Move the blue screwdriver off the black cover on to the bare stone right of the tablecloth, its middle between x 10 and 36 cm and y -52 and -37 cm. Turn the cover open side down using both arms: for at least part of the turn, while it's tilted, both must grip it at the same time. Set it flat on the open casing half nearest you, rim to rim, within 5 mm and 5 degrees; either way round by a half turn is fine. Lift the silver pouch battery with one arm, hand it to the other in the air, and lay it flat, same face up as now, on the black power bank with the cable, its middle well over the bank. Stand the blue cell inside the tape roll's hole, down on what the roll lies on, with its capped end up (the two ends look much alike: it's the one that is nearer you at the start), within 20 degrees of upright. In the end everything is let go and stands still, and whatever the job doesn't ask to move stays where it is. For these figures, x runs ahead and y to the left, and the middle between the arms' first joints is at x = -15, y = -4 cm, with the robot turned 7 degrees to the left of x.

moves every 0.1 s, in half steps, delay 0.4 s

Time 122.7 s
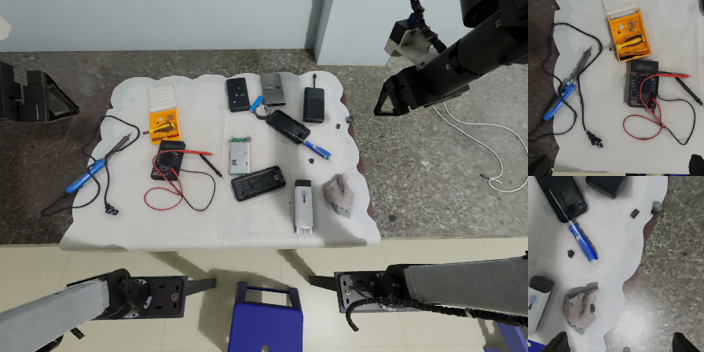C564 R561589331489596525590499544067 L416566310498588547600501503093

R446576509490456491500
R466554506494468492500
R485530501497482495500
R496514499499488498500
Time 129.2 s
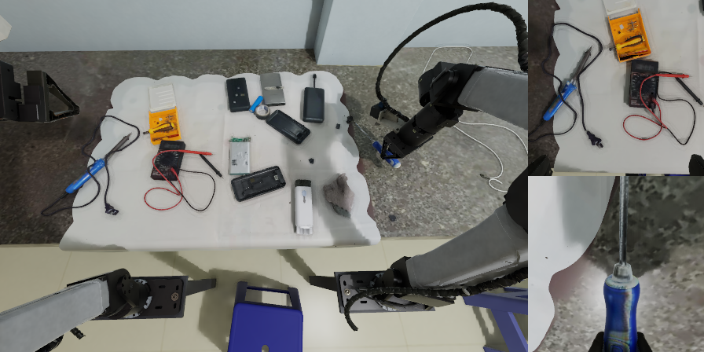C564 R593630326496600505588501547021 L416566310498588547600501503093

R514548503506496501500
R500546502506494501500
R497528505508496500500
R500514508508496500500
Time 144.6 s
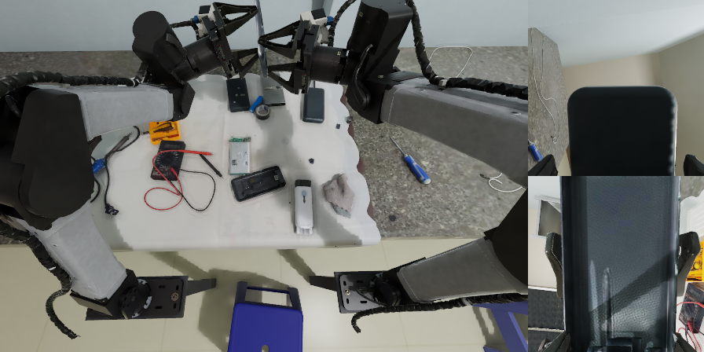C564 R499570348405509530514598516067 L499567363591482536487402484086

L500500500500500500490
L500500498500500500490
L500500498500500500490
L500500498500500500490
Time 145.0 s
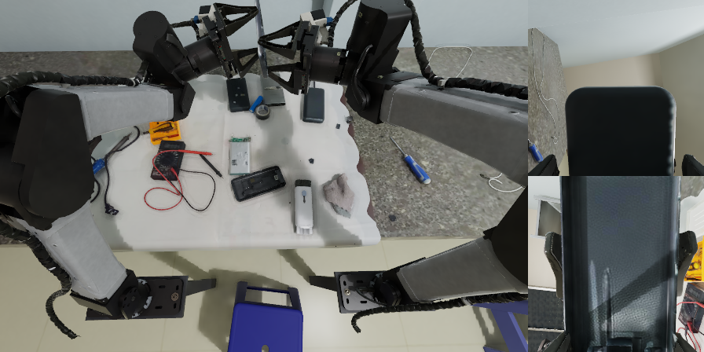C564 R499570348405509530514598516067 L499567364591482537488402484082

L500500500500500500490
L498500500500500500490
L498500500500500500495
L498500500500500500495
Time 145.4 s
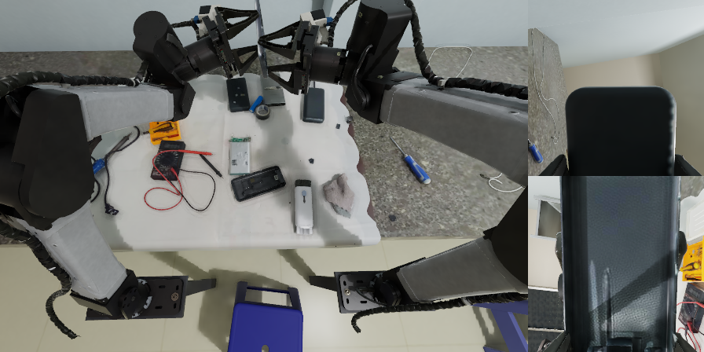C564 R499570348405509530514598516067 L499567364591482537488402484068

L500500500500500500495
L498500500500500500505
hold
hold
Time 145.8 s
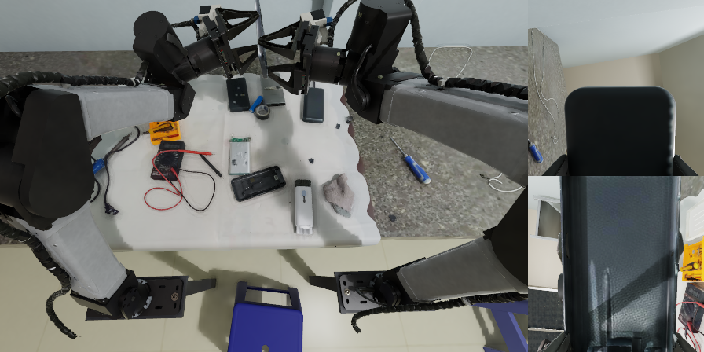C564 R499570348405509530514598516067 L499567364591482537488402484067

R500498500501500504500 L500500498499502504500
R500498500502500509500 L500500498498502508500
R500498500502500517500 L502500499498502518500
R499496498502500525500 L503498497500502527500
R499492496503500532500 L501496494500502533500
R498490493504498534500 L500492492502500535500
R498490491503498530500 L500494490501500531500
R498492491502498525500 L499496489500500527500
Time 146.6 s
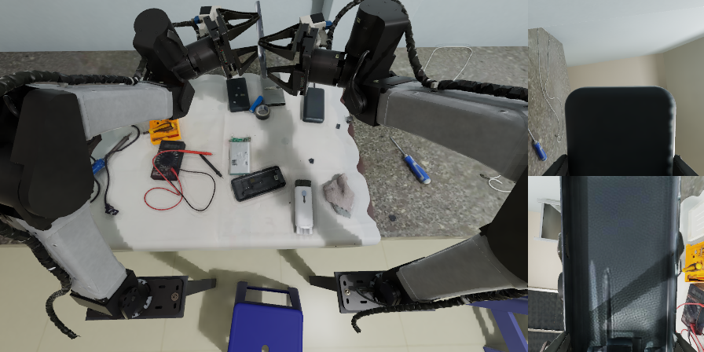C564 R499571349405506531510598514067 L499569364592486537491401485067

R499492489502500515500 L499494487500502516500
R499492489504500509500 L499494487500502510500
R499492489503500505523 L499494487501502506500
R500494492503500503523 L499494489
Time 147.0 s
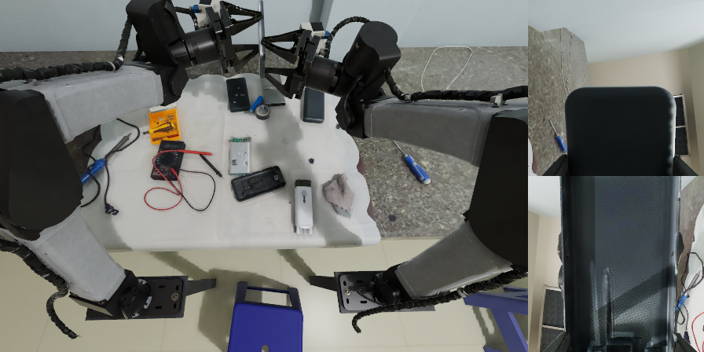C564 R499571349405491531495599513067 L499569365593501537507401486067

R500496492503500503515 L498490491
R503502497 L500482492
L499480494
L499480494
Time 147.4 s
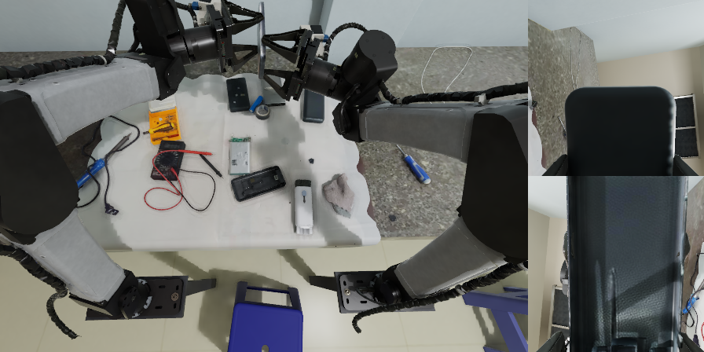C564 R498570349406487530491598515089 L499570365593506537512401488067

R526506494 L499482496
R548512487 L501486496
R583514479501506496500 L505500495505500503500
R613500474510510492500 L512512495506498508500
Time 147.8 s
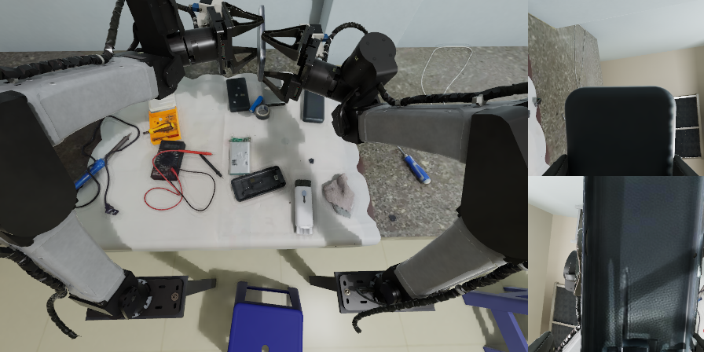C564 R498570348406485530490598516090 L499570364593507536513402487067

R602480486526522480500 L522542485513496524500
R579472499537530466500 L532570479518494535500
R559484504540536448500 L533602467521496550500
R557512510536540439500 L530626460522498561500
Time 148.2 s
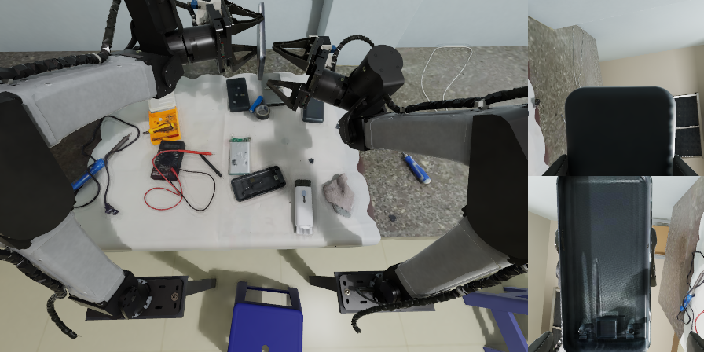C564 R509575347407488535492599512090 L499569363593507536513402485067

R566540506528542427500 L520642451522502569500
R576558500524542419500 L510646443525506574500
R579570480520534410500 L498646432526514578500
R582574460518526403500 L490642425527522581500
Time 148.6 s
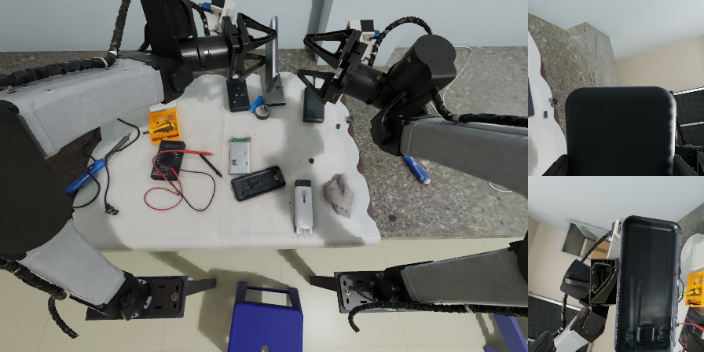C564 R520567346412494548512593534090 L506577358591520537531409474067

R583582438511516398500 L480638415526532585500
R584588420505506394500 L472640406526538587500
R582590394500494391500 L458636395524548588500
R582590378496484390500 L447634388522554588500
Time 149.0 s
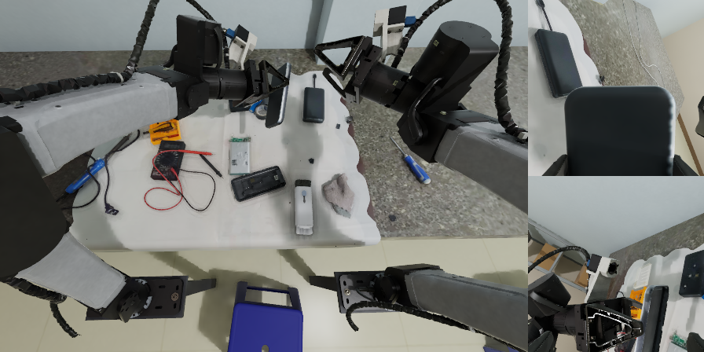C564 R530572344425516565552575542090 L510595347582546535557429459067

R574584368490476397500 L434624385519562589500
R566576364486470406500 L424616380517568589500
R551562385483472426500 L419600387511570581500
R539546407482476446500 L417586393507568574500
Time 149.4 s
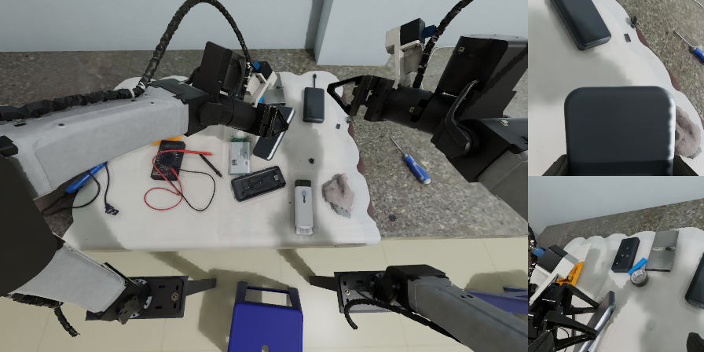C564 R542581332443545569582537543090 L508610332566570527567462436067

R523528440485482468500 L427566418502552558500
R515514463490490483500 L438552435499540545500
R508502477494494492500 L452538459497524530500
R504494484497496497500 L465530473495512521500
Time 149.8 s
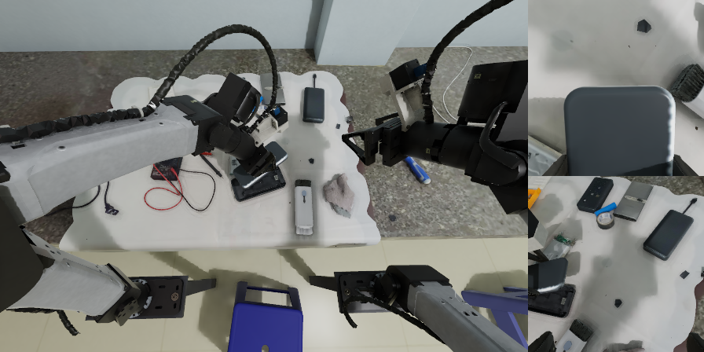C564 R550590316458566562585505553090 L501622316543589516549492413067

R501492486 L474526479492504515500
R501490488 L478524480491502512500
R500490490 L482522481491500510500
R498492493 L484522482492500508500
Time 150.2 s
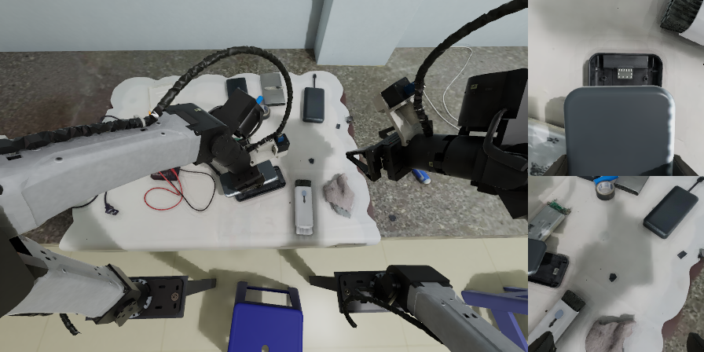C564 R552593313461571558583500556090 L495626311532594513535500406067

R497496495 L485520484492498506500
R495498497 L489518487494498507500
R496498499 L494512492
R496498501 L499508498
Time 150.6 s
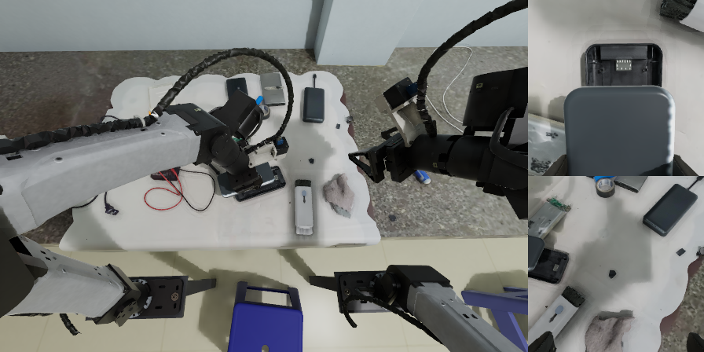C564 R553592311462572558583499556090 L494626310530595512533501406067

L500506500
L500506500
L500506500
L500506500
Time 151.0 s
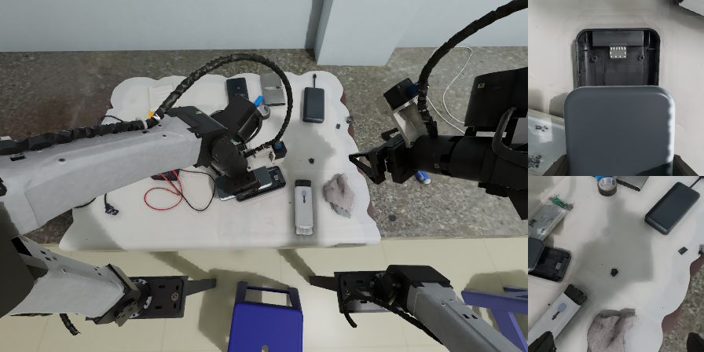C564 R552592311461572557583501556090 L493628308527596510533500406067

L500506500
L500506500
L500504500
hold
hold
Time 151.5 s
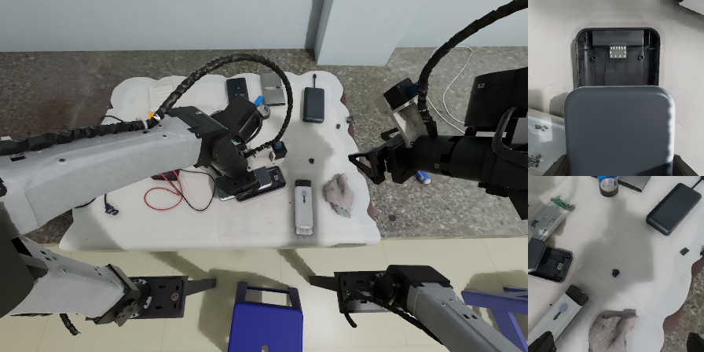C564 R552592311460572557582501557090 L493628308527596510534500406067

hold
L510502502500502498500
L519504507
L542510514501502496500
L562510524504502493500
L565502528507502489500
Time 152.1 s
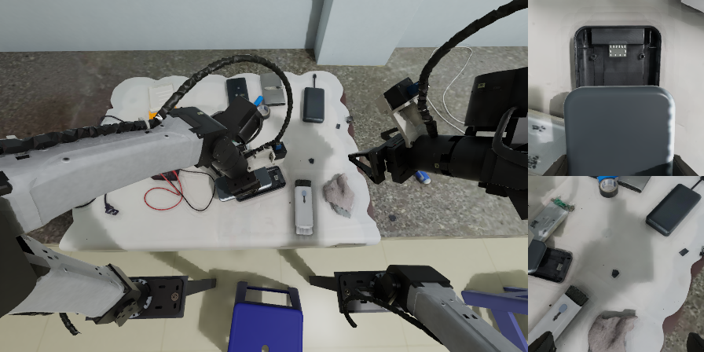C564 R552592311460572557582501557090 L492629308527596509534500406067

L555498528507500489500
L535496523506500491500
L524498520506500491500
L519500515506500493500
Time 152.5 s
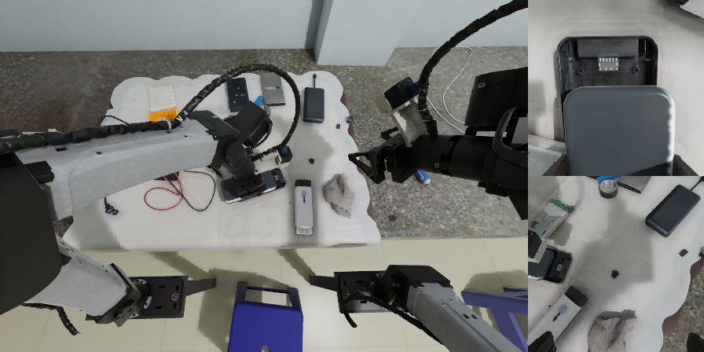C564 R552592311460572557582501557090 L497633308525596507533498405067

L516502512504500493500
L512506509
L509508506
L507506504
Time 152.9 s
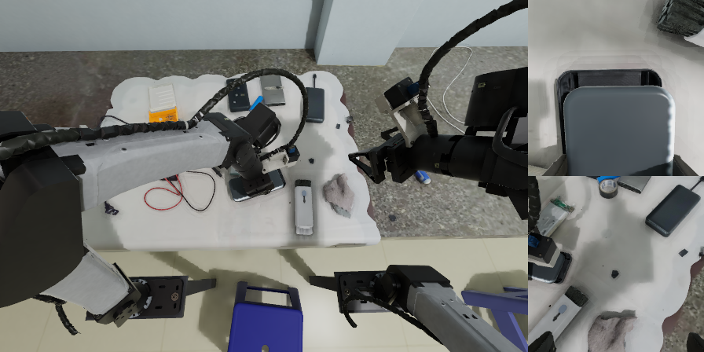C564 R552592311460572557582501557090 L501634310528596509533499405067

L506502501
L506500501
L506500501
L504500501
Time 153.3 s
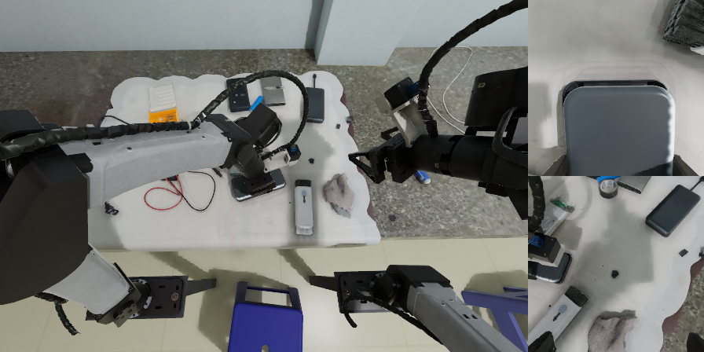C564 R552591311460572557582501557090 L502636311528595509533500405067

hold
hold
hold
hold
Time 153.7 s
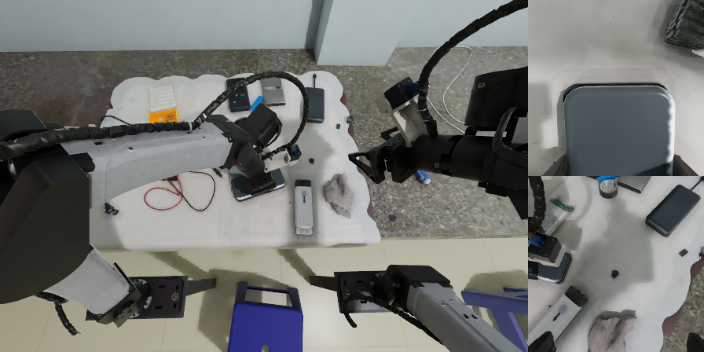C564 R552592311460572557582501557090 L502636312529595510533500405067

hold
hold
L500500500502500500519
L500500500502500500519
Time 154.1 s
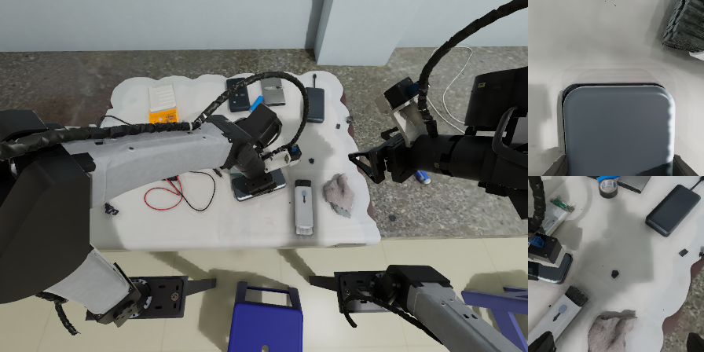C564 R552592311460572557582501557090 L503636311530595509532499405067

L500498500500500500512
hold
hold
hold
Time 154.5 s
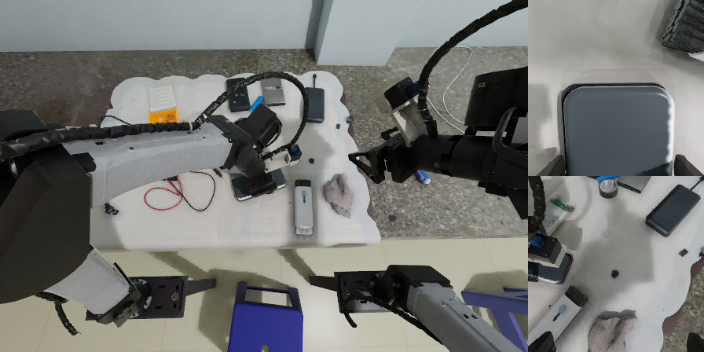C564 R552592311460572557582501557090 L503636311530595509532499405085

L500486500
L500476500
L499444504500496502495
L500412508502494500495
L489408526502472500490
L472422536500450502490
L458440545495432505490
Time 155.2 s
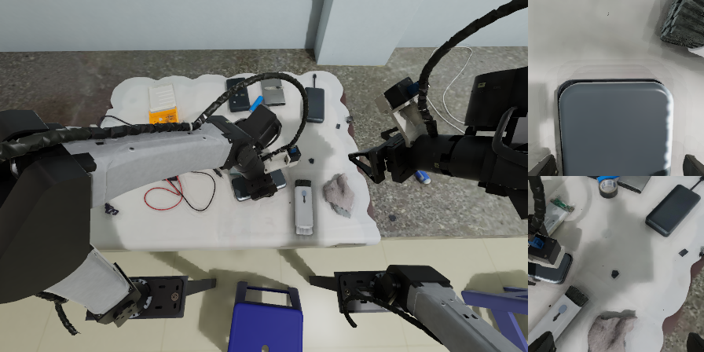C564 R552592311460572557582501557090 L502635311529595508532498405084

L447454555494420509490
L446458561494414509492
L446466559493412511500
L445476556489410512500
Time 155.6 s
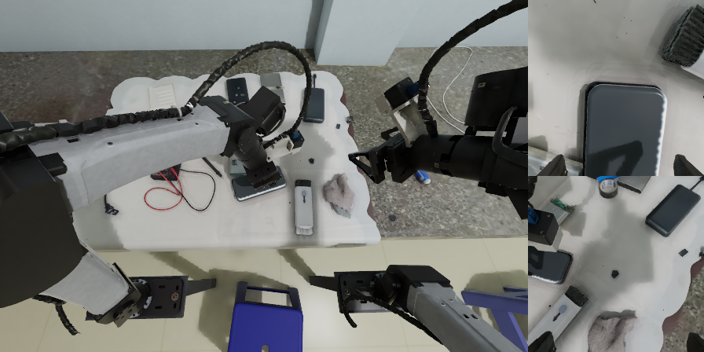C564 R552592311460572557582501557090 L502626315527596511547497412070

L441484554488410514500
L440482553488410514500
L440480551488410514500
L443480546489416512500
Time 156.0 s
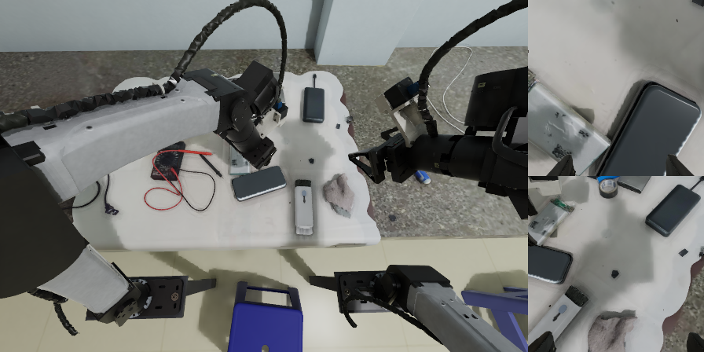C564 R552592311460572557582501557090 L497620323521596517575496434063

L445484538491424512500
L451490523491440512500
L458494512493456513500
L468496504495472511500
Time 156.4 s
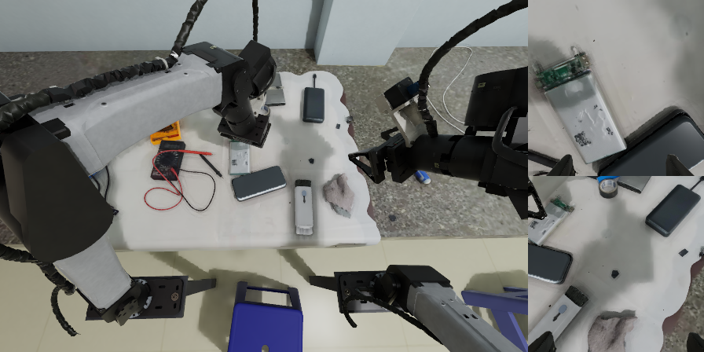C564 R552592311460572557582501557090 L492617332510598518595495470063

L473496502498484510500
L479496503500490508500
L480496505500492508500
L482496508502494507500
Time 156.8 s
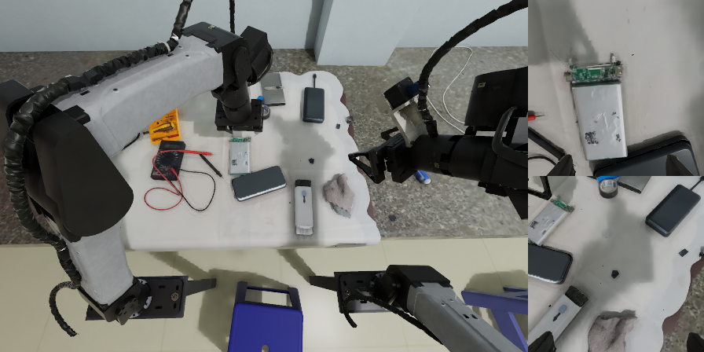C564 R552592311460572557582501557090 L488615337503599516600497499063

L484496508502496507500
L486498507502496507500
L491498504
L495498503
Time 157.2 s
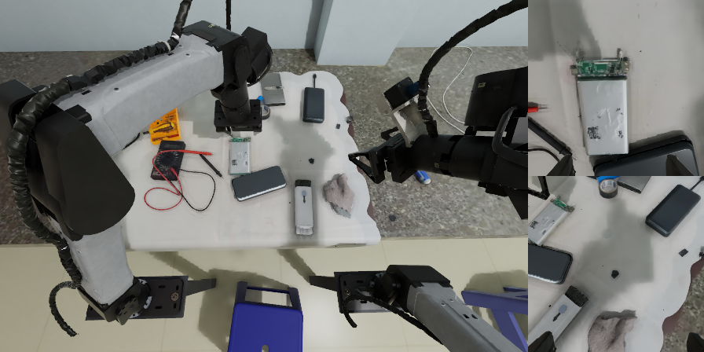C564 R552592311460572557582501557090 L487615336502599515600498502063

hold
hold
hold
hold
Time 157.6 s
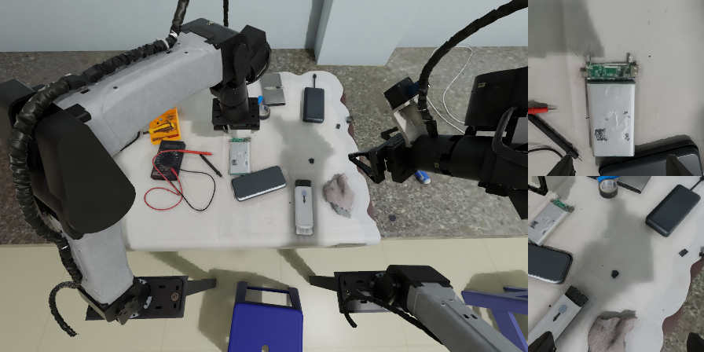C564 R552592311460572557582501557090 L485615337499599516600501504063

L500512502494500499514
L499524504490500498514
L496558509476500496508
L493584511466500496500
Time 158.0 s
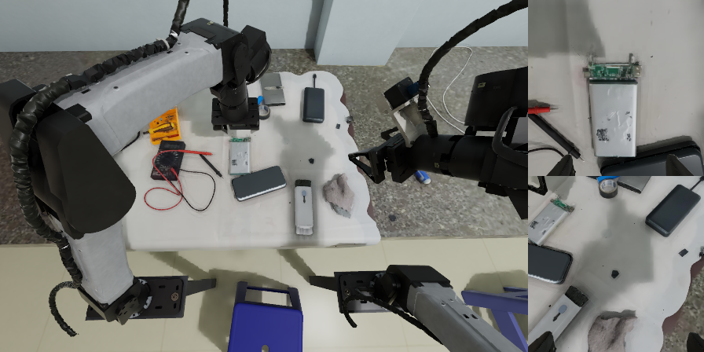C564 R552592311460572557582501557090 L485615337498599516600501504063

L496594509460502496500
L496592501460504494500
L502566490470506495500
L504542484479506493500
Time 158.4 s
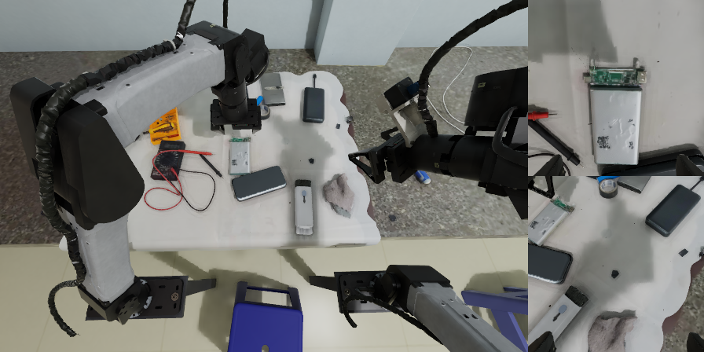C564 R552592311460572557582501557090 L484620340498599511600502506076

L508524483487506495500
L509518488493506494500
L507518489495506495500
L506520491495504495500
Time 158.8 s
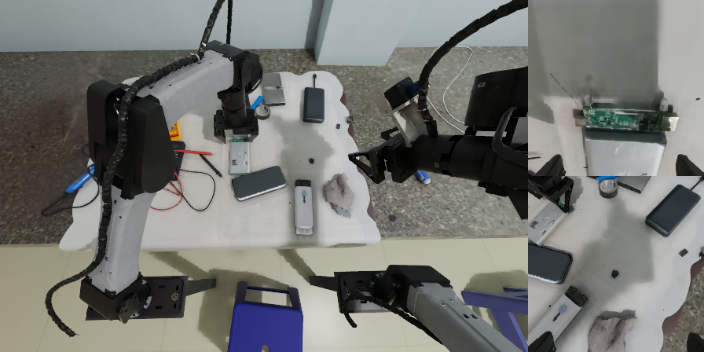C564 R552592311460572557582501557090 L481636342497600493600504507076

L505518489495504497500
L505514489495504497500
L503514488495504497500
L503514486495504497500
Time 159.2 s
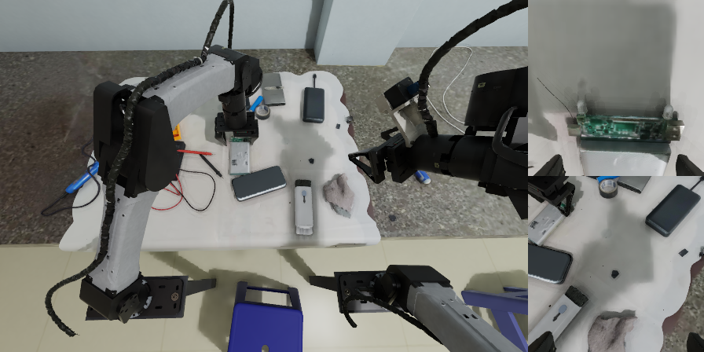C564 R552592311460572557582501557090 L482637342498600492600503506076

L503514486492504498500
L503510486494504499500
L502508490495504497500
L502504490
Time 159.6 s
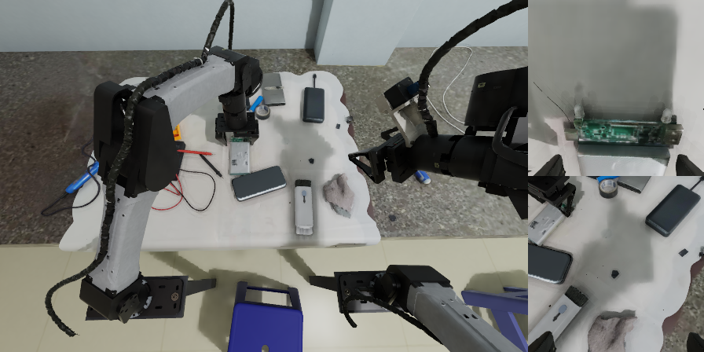C564 R552592311460572557582501557090 L482638342498600493600502506076

L501502494
hold
hold
hold
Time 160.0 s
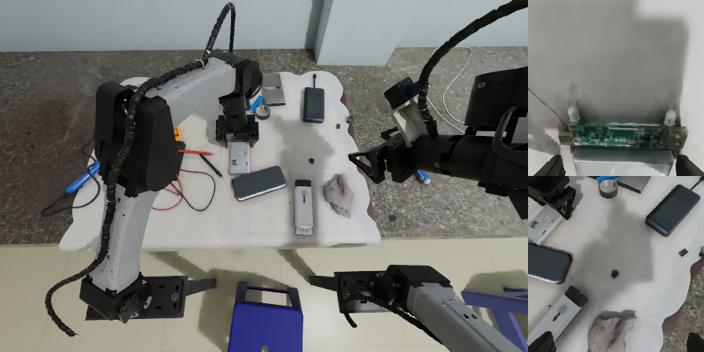C564 R552592311460572557582501557090 L482639341499600491600501505076

hold
L498498500500498502494
L498498500501498502494
L498498500500500500488
L500498500500500500488
L500498500500500500488
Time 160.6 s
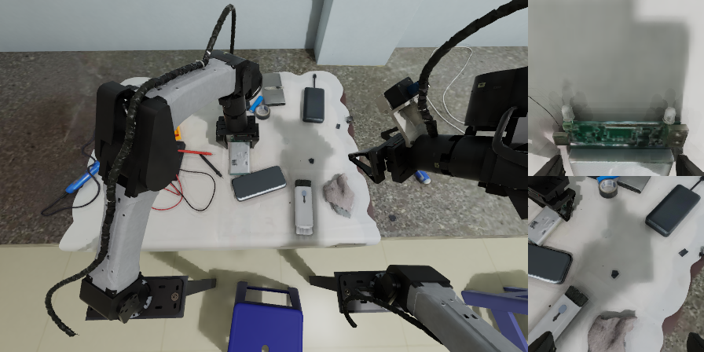C564 R552592311460572557582501557090 L483639341500599490600501504074

L500498502500498500488
L500498502502498500488
L500498502500500500494
L500498502500500500494
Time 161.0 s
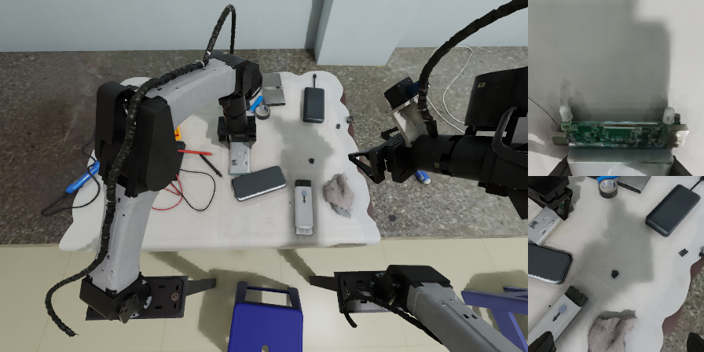C564 R552592311460572557582501557090 L483639340500599489600500504060

R484506504501498496494 L501490502502500500494
R471510509501494494494 L501484504504500499504
R425520519507488489495 L502462509509500496500
R394530528510486486500 L505442512514500493500
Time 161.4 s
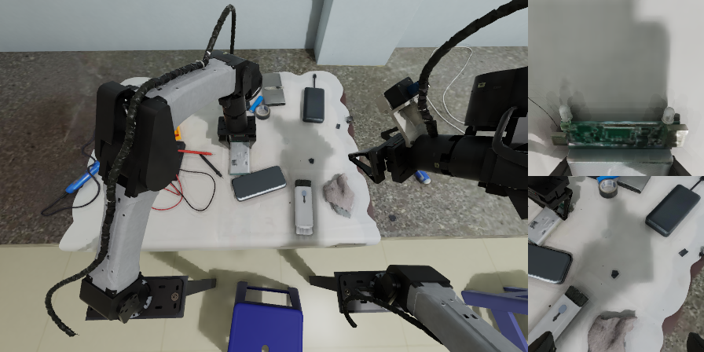C564 R552592311460572557582501557090 L483639340500599489600500504060

R361534519515486487500 L507420514518500492500
R355534514521492491500 L508398516523500489500
R360524499526498496500 L508382518528500486500
R370512493528504503500 L506376516530500487500
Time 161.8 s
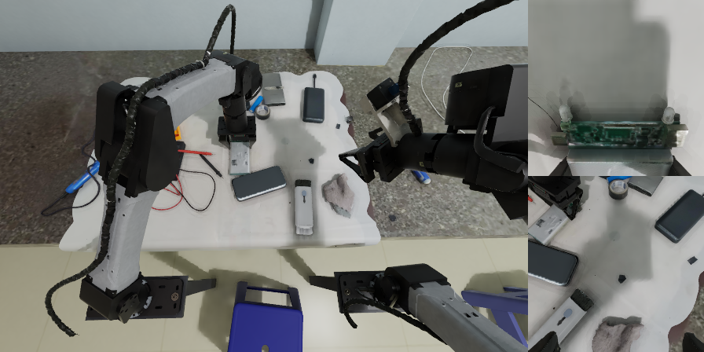C564 R544593312459573555578497563084 L483639340500599489600500504060

R408502496525510508500 L507386506524490487500
R440498500520512509500 L505400495517480488500
R479498511513514507500 L506422477506458485500
R495502513509512504500 L508436461496440483500
